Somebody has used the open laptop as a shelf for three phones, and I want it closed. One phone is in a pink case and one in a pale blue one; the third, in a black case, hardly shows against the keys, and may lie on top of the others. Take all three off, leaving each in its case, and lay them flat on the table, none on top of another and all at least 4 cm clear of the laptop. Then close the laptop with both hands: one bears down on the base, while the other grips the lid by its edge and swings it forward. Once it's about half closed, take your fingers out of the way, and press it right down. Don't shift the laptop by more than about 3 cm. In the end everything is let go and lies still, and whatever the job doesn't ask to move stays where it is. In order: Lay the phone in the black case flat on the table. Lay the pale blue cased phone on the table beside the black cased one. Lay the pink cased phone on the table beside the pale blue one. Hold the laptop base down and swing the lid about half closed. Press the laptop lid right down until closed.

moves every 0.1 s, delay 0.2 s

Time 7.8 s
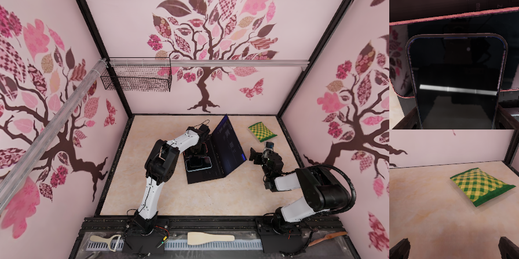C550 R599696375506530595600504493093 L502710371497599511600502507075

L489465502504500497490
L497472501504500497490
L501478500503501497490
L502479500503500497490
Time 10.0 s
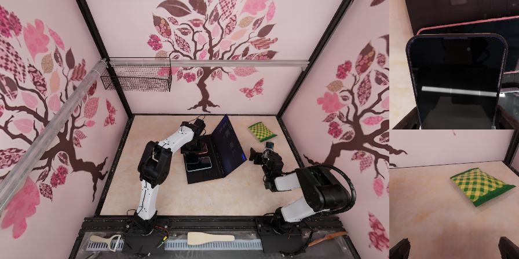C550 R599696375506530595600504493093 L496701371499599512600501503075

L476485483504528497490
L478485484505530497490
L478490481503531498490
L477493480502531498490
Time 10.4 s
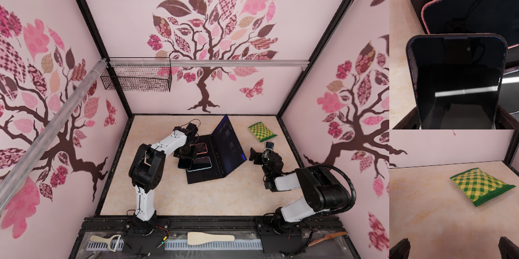C550 R599696375506530595600504493093 L487702364501599510598501480075

L477494479502531498490
L477494479502531498490
L478494478503532498490
L478494478503532498490
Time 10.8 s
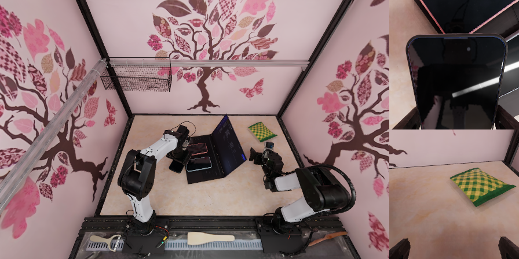C550 R599696375506530595600504493093 L479702358504599509589501454075

L478495478502532498490
L478496478502532498490
L479498477501532498490
L480500474500532498490
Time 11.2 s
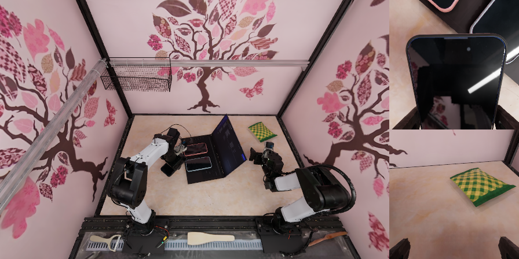C550 R599696375506530595600504493093 L470700353507599509573501431075

L482501475500532498490
L483503475499532498490
L485506476499532498490
L487508476499532498490
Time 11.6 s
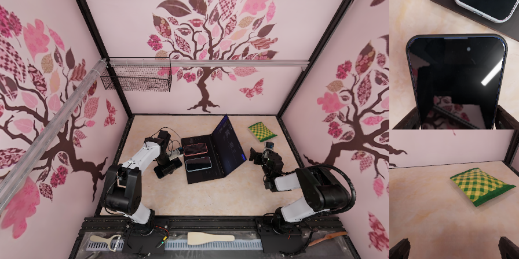C550 R599696375506530595600504493093 L463700348510599507551502414075

L489512477499528497490
L489515478499523497490
L493519482500515497490
L496520487501510497490
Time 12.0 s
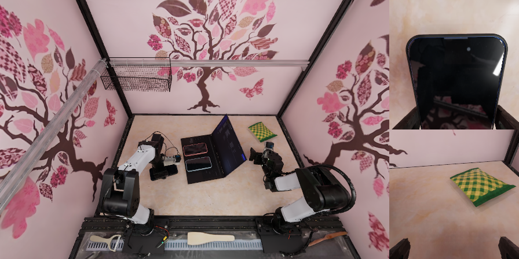C550 R599696375506530595600504493093 L457704343511599503526500403075

L500518491501506497490
L501515495502503496490
L501513495501502496490
L502513494500501497490
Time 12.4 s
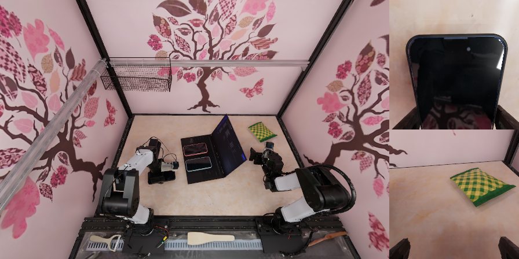C550 R599696375506530595600504493093 L454709340511599502516500401075

L502513492499501497490
L502513492498500497490
L502514490498500497490
L502513490498500497490
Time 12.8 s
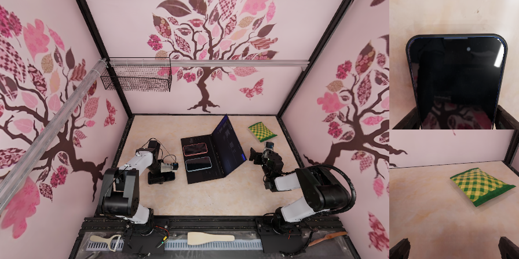C550 R599696375506530595600504493093 L453712341511599504515502401075

L502510490498500497490
L503507492497500497490
L503506492497500497490
L503506491497500497490
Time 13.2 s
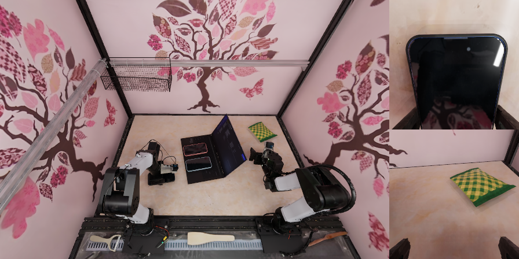C550 R599696375506530595600504493093 L453714340511599505515503401075

L503504492498500497490
L503504492498500497490
L503502494
L502501497
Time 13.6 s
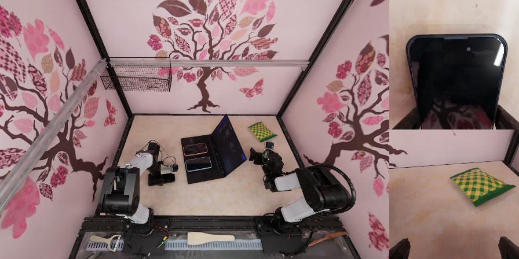C550 R599696375506530595600504493093 L453715339512599503516501401075

hold
hold
hold
hold
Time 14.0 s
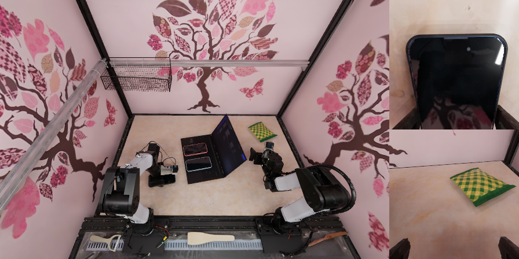C550 R599696375506530595600504493093 L454716338514599502515500401075

hold
L500492500500500500519
L500484500500500500519
L500468501500500500515
L499455502
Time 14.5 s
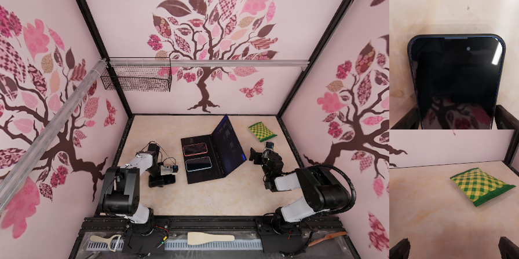C550 R599696375506530595600504493093 L454715338514599502515500401084

L511453506
L522458506
L534475507496499501500
L540489508496498501500
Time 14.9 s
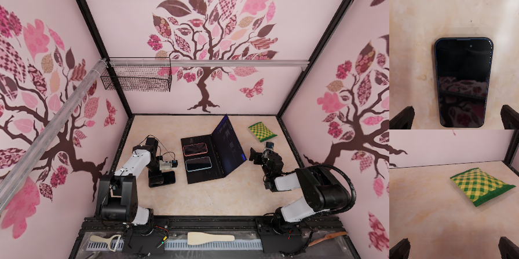C550 R599696375506530595600504493093 L455703341515599506515503401092

L536500508495496502500
L535503512496495502500
L536500518498494502500
L536499520500495502500
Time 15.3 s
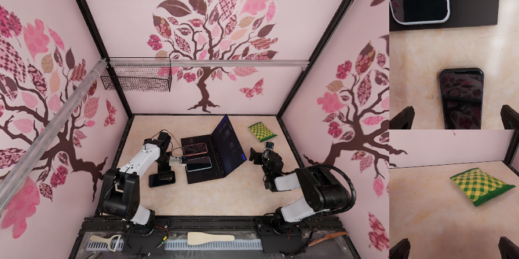C550 R599696375506530595600504493093 L468699343516599502512500401092

L537500521500495502500
L538501521501495502500
L537501521501495502500
L537503522502496502500
